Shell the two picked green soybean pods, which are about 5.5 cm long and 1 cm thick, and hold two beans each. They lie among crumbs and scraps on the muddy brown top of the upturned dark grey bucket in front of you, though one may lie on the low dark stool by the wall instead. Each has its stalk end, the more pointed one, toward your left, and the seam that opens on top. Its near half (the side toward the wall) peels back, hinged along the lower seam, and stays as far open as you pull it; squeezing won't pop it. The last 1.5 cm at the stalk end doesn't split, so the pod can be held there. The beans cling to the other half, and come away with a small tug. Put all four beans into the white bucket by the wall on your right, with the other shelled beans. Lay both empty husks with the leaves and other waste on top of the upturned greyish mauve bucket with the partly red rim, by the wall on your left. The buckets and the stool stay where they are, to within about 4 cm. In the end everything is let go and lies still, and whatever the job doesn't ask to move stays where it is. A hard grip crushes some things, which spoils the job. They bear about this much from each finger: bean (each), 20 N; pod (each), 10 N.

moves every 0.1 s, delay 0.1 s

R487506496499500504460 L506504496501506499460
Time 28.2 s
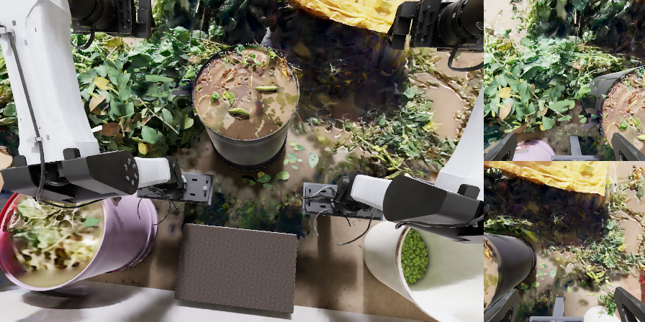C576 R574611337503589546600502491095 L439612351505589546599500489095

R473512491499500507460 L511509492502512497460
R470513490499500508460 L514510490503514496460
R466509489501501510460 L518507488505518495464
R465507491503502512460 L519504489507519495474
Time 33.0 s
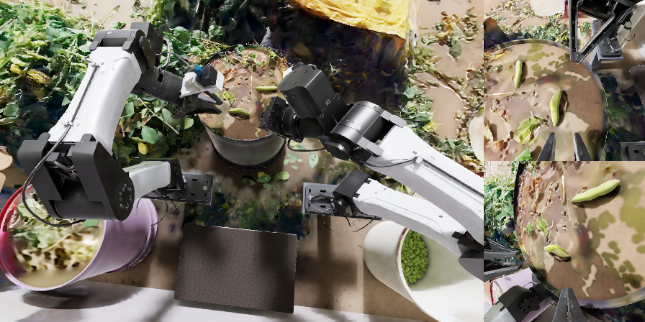C576 R503643313444574538576564487001 L480644320579561489487500401020

hold
R498503504 L504505504
R496505508 L509509508
R494508512 L513513511
R492508514 L513513514
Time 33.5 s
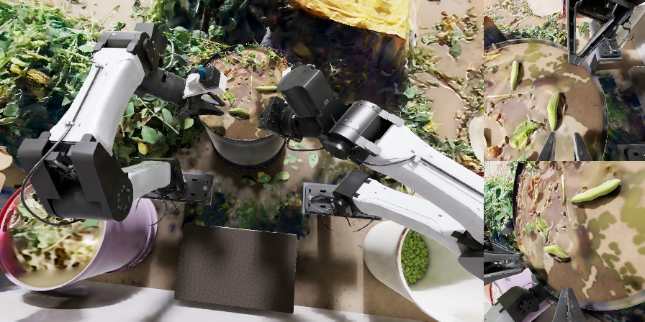C576 R503644314444574537576564487001 L482645320578561488486498401020

R492507515 L512513513
R491505515 L510513512
R493503511 L506509510
R495501506 L504508510503498499500
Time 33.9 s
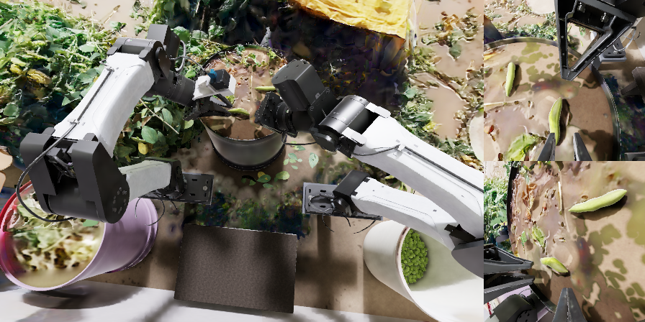C576 R501647318446575538577563486001 L486649320578561487485498401020

R497499503 L502508510503499499500
R498499503 L502507508
R498500502 L501507507
R498500502 L501508507
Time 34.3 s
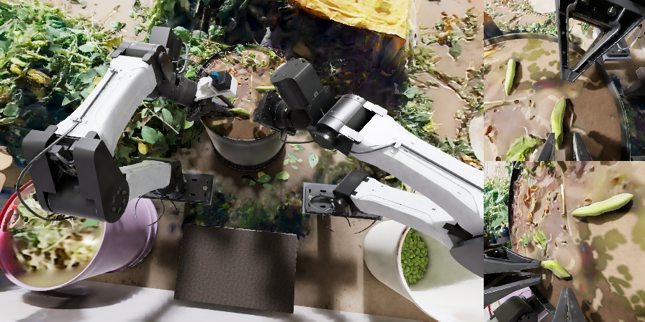C576 R500647318445574538576563486001 L486651321578561488487498401020

R498500501 L501508506
L500508506
L498508507
L498507506
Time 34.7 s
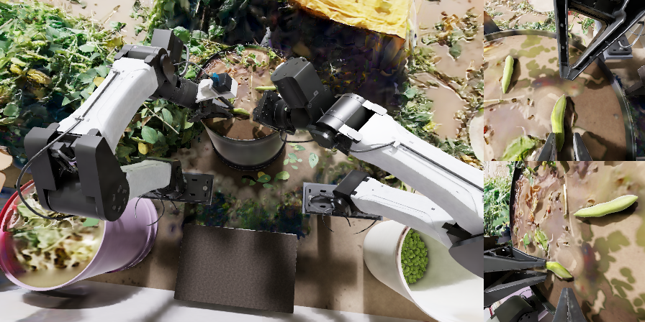C576 R500647319444574537576564487001 L486653321578561488487498401020

L499505506
L499504506
L498504506
L498504506
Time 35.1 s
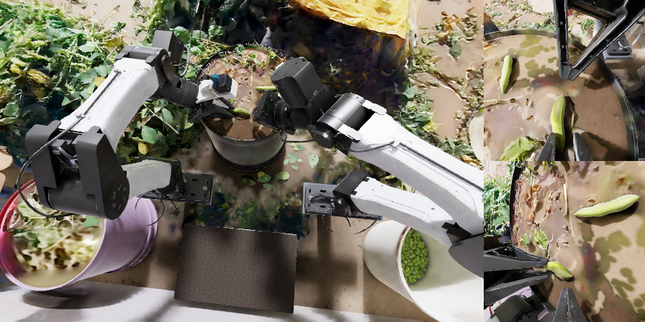C576 R500647319444574537576564487001 L486653321579561488486498401020

L498504506
L498504505
L498504505
L498504504502499502500
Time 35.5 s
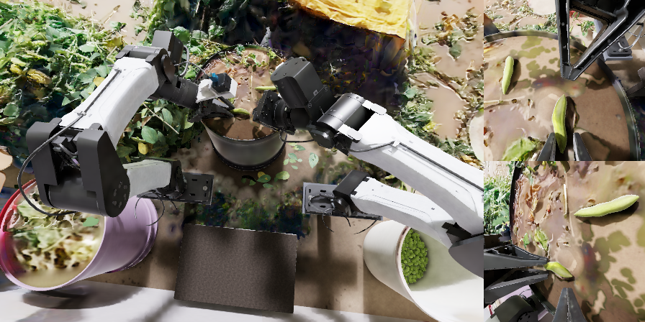C576 R500647319444574537576564487001 L486653322580559488486499401019

L498504503
L498504502
L498504501
L498502501
L499500500
R497501502499497500500 L499500500500500503487
R493502504499494500500 L499500500500499503487
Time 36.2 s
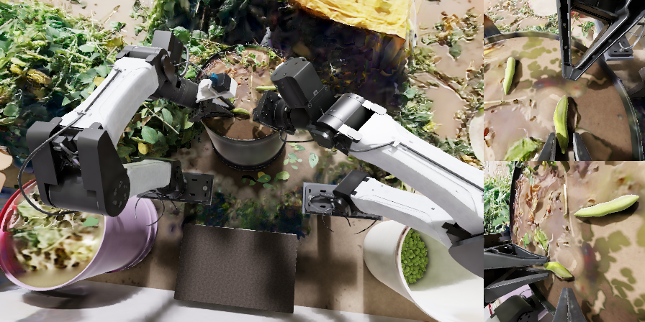C576 R500647319444574537576564487001 L486653322580559488486500401015

R490502505500491500500 L499500500497497504495
R487498506502489501500 L499500500493494504500
R485493506503489502500 L499500501490493505500
R486493506503489503500 L498500500489492505500
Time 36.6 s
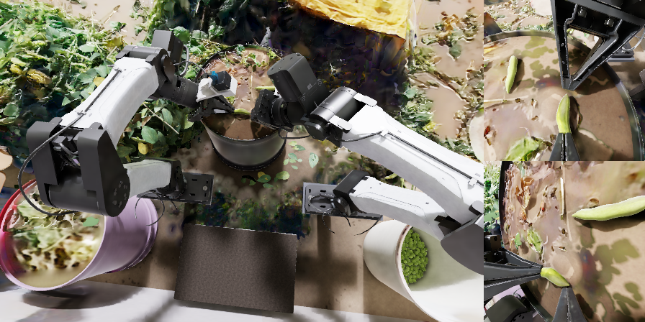C576 R498650320444577531578561490001 L487653322580559489489497401004

R488493505503491503500 L498501500490493506500
R489494504502491502500 L498501500489493506500
R488494504502491502500 L498501500488493506500
R488494505502491502500 L498501500489493506500
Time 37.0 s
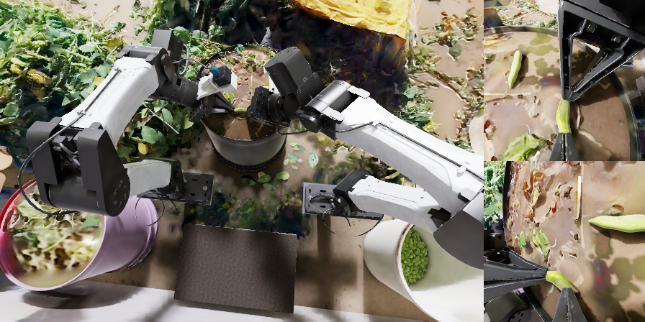C576 R496651321441576527578562496001 L487653323580559489495488401004

R490494503502493503500 L498501499491495505500
R490494502503495503500 L498501499494497505500
R491494503503496503500 L498501499496498505500
R491494503503497503500 L498501499497499504500
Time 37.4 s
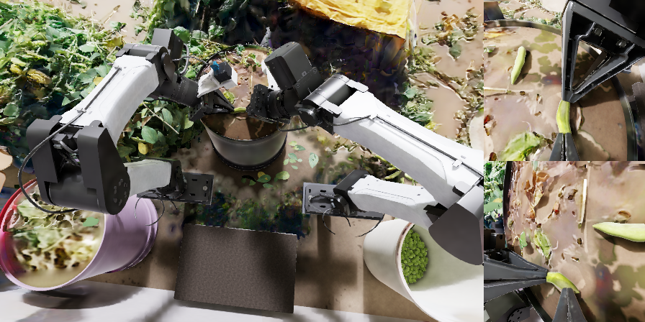C576 R496651322441577525579562499001 L486653323580559489499482402004

R491494502503497503500 L498501499497499504500
R491494502502497503500 L498501499498499504500
R492494502502497503500 L498501498499500503500
R493494502502498503500 L499501498
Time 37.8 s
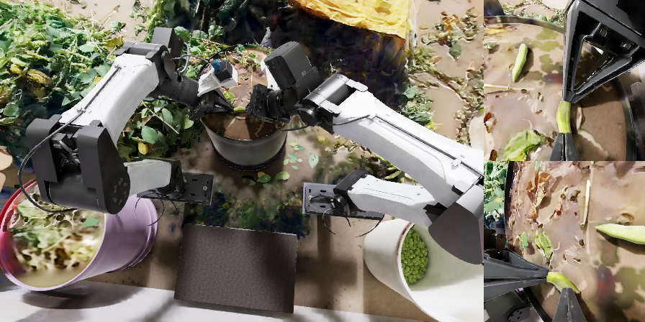C576 R495651322440576524579562500001 L486653323578561489501480402004

R493495501502498503500 L499501498
R493494501502498503500 L500501498
R493495501502498503500 L500501498
R494492502502498503500 L500501498
R495489503502498503500 L500501498
R492489504502499503500 L500501498
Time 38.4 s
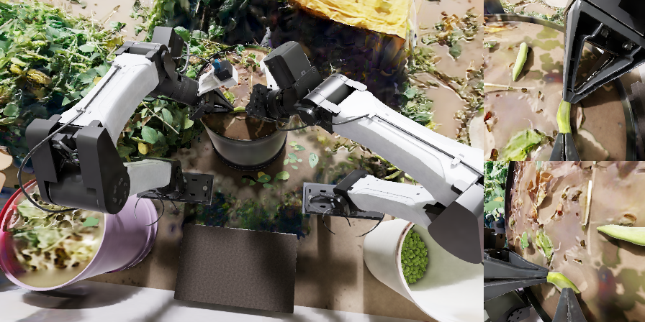C576 R495651322440576524579562501001 L486653323578562489501480402004

R490488505501499503500 L500501498
R494493503 L500501498
R498498500 L500501498
R501501498 L500501498
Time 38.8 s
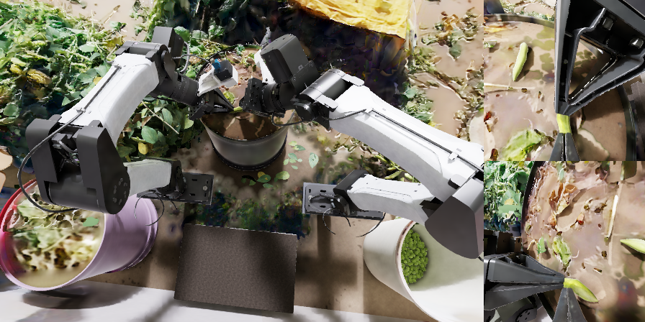C576 R492647325437573525576565504001 L486653323578562489501480402004

R503501497 L500501498
R504501497 L500501498
R504501496 L500501498
R504501497 L500501498
R504501497 L500501498
R504501497 L500501498
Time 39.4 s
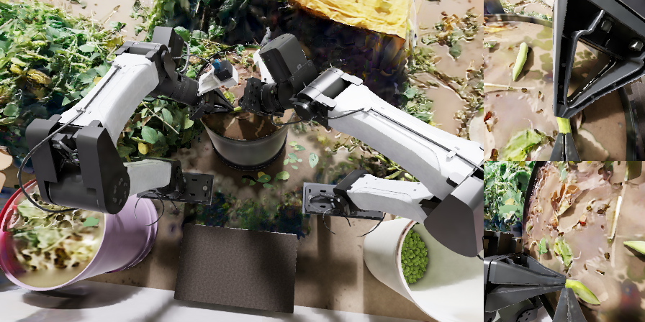C576 R491647325436573525576565504001 L486653323578562489501480402004

R503501497 L500501498
R503500498 L500501498
R502499499 L500501498
R501498500 L500501498
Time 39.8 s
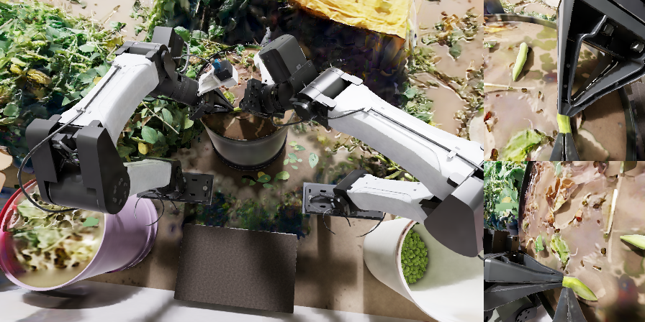C576 R492648324438575523577564502001 L486653323578562489501480402004

R500498501 L500501498
L500501498
L500501498
L500501498
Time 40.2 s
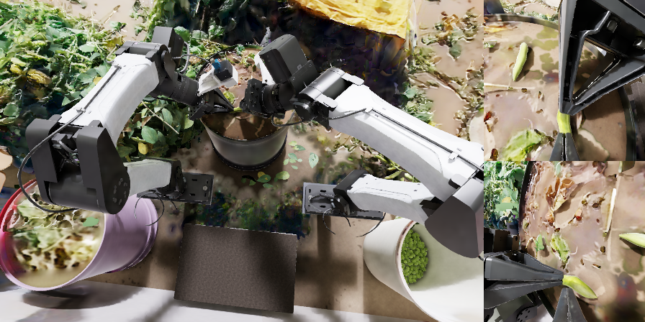C576 R492648324438574524577564502001 L486653323578562489501480402004

R501501501 L500501498
R501503501 L500501498
R502504501 L500501498
R502507501 L500501498
R503509501 L500501498
R505511500 L500501498
R506513499 L500501498
R507513499 L500501498
R506511501 L500501498
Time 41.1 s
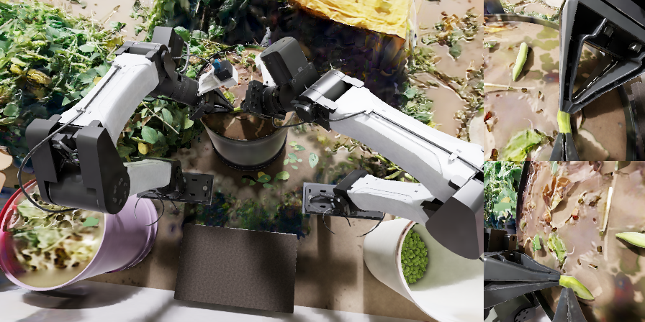C576 R493649324438574524577564502001 L486653323578562489501480402004

R504509501 L500501498
R502507500 L500501498
R502507499 L500501498
R502508499 L500501498
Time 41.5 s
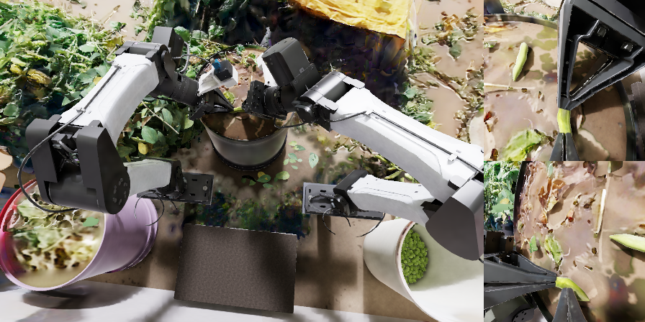C576 R493649324438574525577564502001 L486653323578562489501480402004

R502508499 L500501498
R502506499 L500501498
R502505499 L500501498
R502505499 L500501498
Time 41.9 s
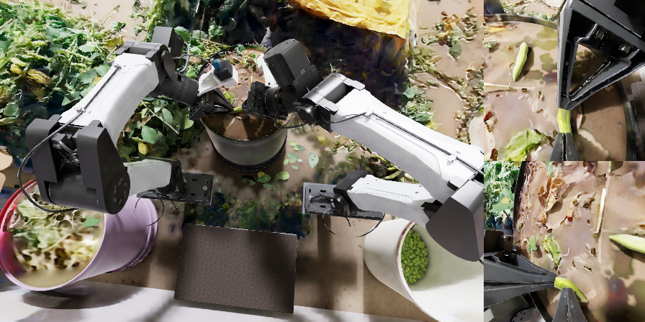C576 R493650324437573525576565503001 L486653323578562489501480402004

R502505499 L500501498
R502505499 L500500498
R502505499 L500501498
R501505499 L500501498
R501504499 L500500498
R501505496 L500501498
R501506493 L500501498
R501506491496500499500 L500501498
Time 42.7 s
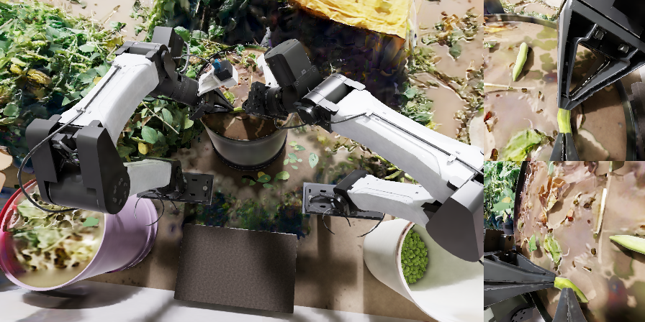C576 R493650324436573525576565504001 L486653323578562489501480402004

R501507488491501499500 L500501498
R501508485486501499500 L500500498
R501508483482500499500 L500500498
R500508481479500500500 L500499498
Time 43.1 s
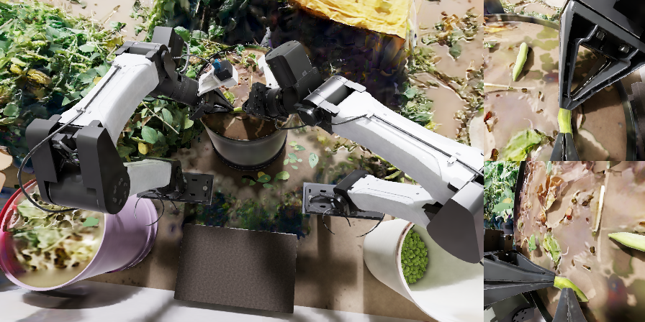C576 R493650324436573524575566501001 L486653323578562489501480402004

R500509478476499500500 L500499498
R500509475475498500500 L500499498
R499510472474497500500 L500498498
R500509472475498500500 L500498498
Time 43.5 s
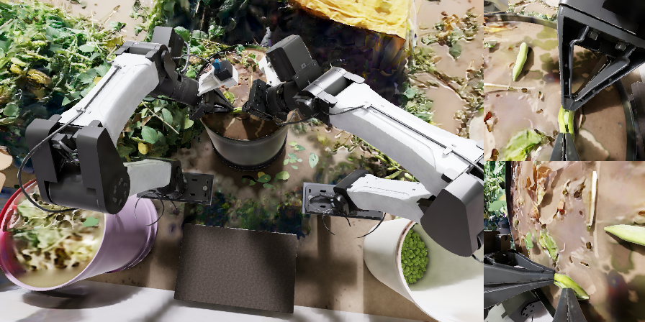C576 R493651322434574515574567492001 L486653323578562489501480402004

R500509471476498500500 L500498498
R500509472479497500500 L500498498
R499509469482497499500 L500498498
R499509467484496499500 L500498498
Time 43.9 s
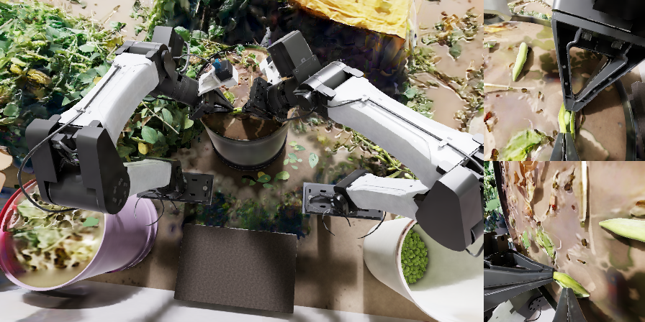C576 R493651322433573510572568485001 L486653323578562488501480402004

R499509467484496499500 L500499498
R499509467485495499500 L500498498
R500510468485495498500 L500498498
R500510469486495498500 L500498499
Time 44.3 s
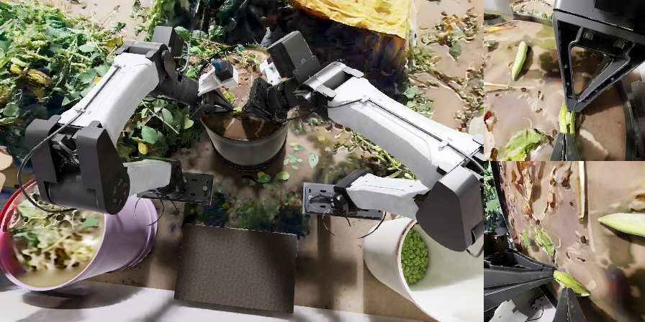C576 R493651321432573509571568483001 L486653323577563488501480402004

R500510469486495498500
R500510470486495498500
R501510470486495498500
R501510470486495498500
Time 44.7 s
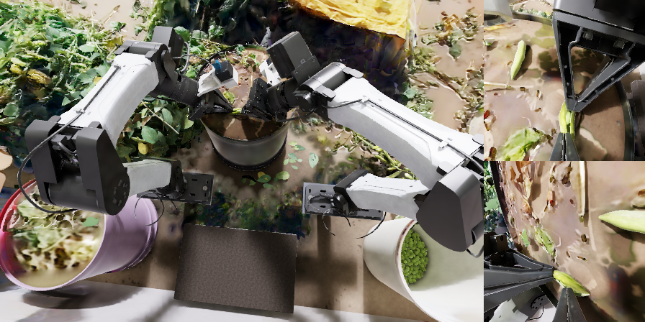C576 R493651321432573509571568482001 L486653323577563488501480402004

R501510470486495498500
R501510470486495498500
R501510470487495498500
R501510470487495498500 L501499500
R501510470486495498500 L501499500
R501510471486495498500 L502499500
R501510471486495498500 L502499500
R501510471486495498500 L501499501
R501510471487495498500 L501499501
R501510471487495498500 L501499501
R501510471486495498500 L502499500
R501510471486495497500 L501499501
R501510471486495497500 L501499501
R501510471487495498500
R501509472487495498500 L502499501
R501509472487495498500 L501499501
R501510471486495498500
R501510471487495498500
R501510468487495498500 L502499500
R500511465486495497500 L502499501
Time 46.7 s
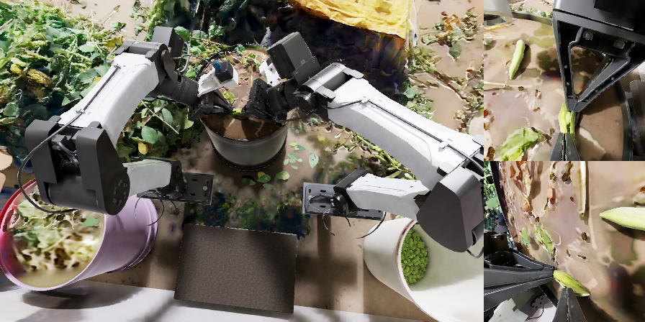C576 R493651321432573509571568483001 L486653322577563488501480402004

R500511466486495497500
R501511469487496497500
R502511473487496497500
R503510476489497497500 L499502502
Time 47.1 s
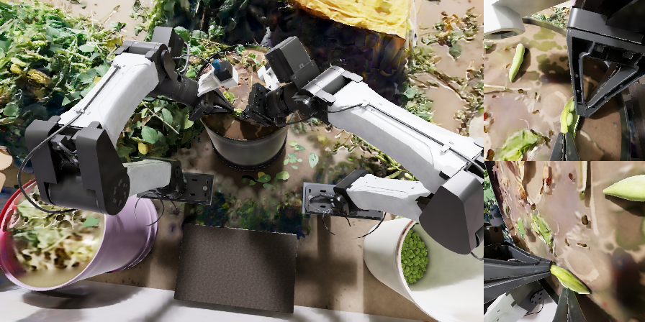C576 R492651317432573505571568482001 L486652322578561487501479402004

R503509479490498497500 L498503502
R503509479490498497500 L498503502
R503509480490497497500 L498503502
R503508480491497497500 L498503502
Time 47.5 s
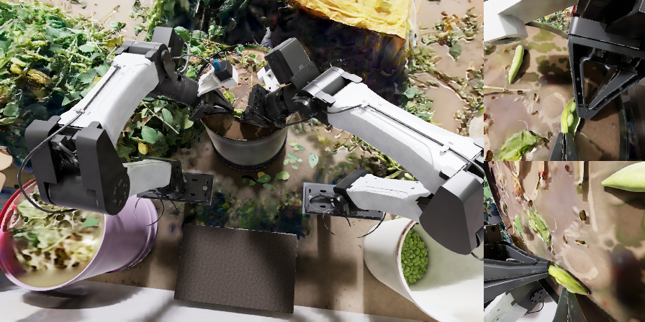C576 R492651317432573505571568481001 L486652322578561487501479402004

R503508480491497497500 L498503502
R503508481491497497500 L498503502
R503508481491497497500 L498503501
R503508481491497497500 L498503501
R503508481491497497500 L498503501
R503508481491497497500 L498503501
R503508481491497497500 L498503501
R503508482491497497500 L498502501
R503508482491497497500 L498503501
R503508482491497497500 L498503501
R503508481491497497500 L499502501
R503508483491497497500 L499501500
R504508484491497497500 L499501499
R504508485491497497500 L498500499
R505508486491497497500 L499500498
R505508488491497497500 L499499497
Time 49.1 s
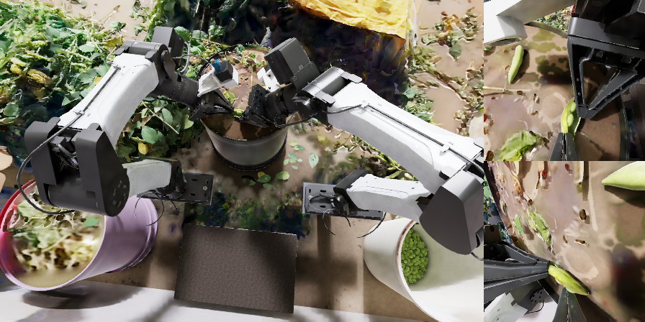C576 R492651317432573505571568481001 L486652322578561487500480402004

R505508489491497497500 L499499496
R506508490492498497500 L499498496
R506509491493498497500 L499498496
R506509493493498497500 L499497496
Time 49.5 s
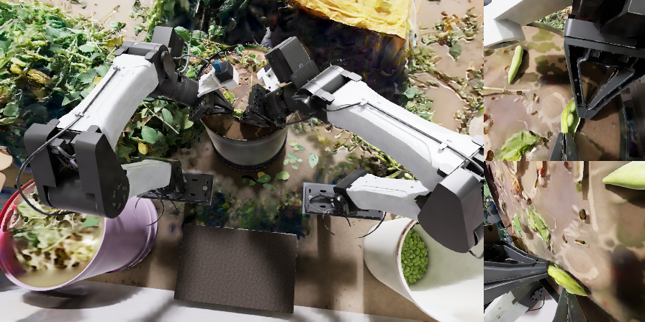C576 R492651317431572503571568481001 L486652322578562488500481402004

R507509494493498496500 L499497496
R507509494494499496500 L499497496
R507509494494499495500 L499497496
R507509494495500495500 L499497496
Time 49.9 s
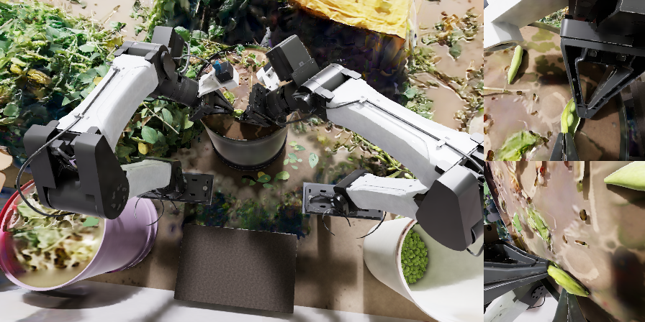C576 R492651317430572501570569481001 L486652322577562488500481402004

R507509494495500495500 L499498496
R507509494495500495500 L499498496
R507509494495500495500 L499498496
R507509494495500495500 L499498497497499500500
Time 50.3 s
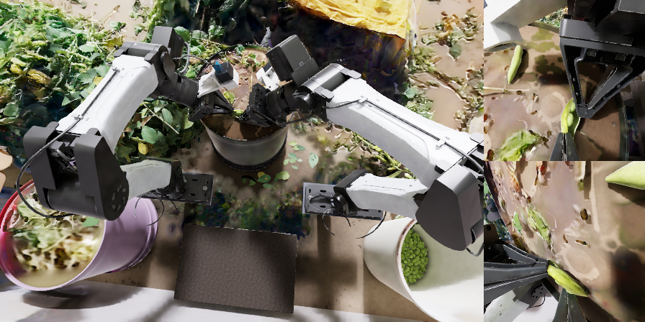C576 R492651316430572500570569481001 L486652322577563488500482402004

R507509495495500495500 L500498497497499500500
R507509495495501495500 L500498497497499499500
R507509495495501495500 L500498497
R507509495495501495500 L500498497
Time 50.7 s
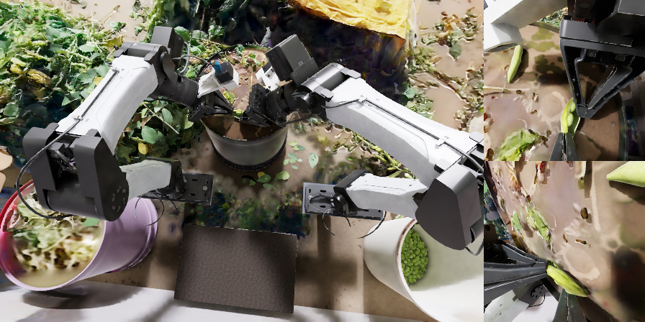C576 R492651316430572499570569481001 L486652322577563488500481402004

R507509495495501495500 L500498497
R507508496496501495500 L500498498
R507508497496501495500
R507508498497501495500
